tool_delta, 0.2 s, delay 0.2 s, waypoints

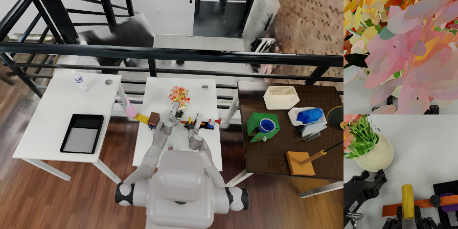R 128 1239 681, -6 54 84, 93 34 -15, 19. L 50 1264 806, 30 45 84, 94 -1 -34, 39. Camera 1279, 0 85 52, 100 0 0

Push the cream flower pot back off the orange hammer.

R500500500500500500484 L512505524509499497498
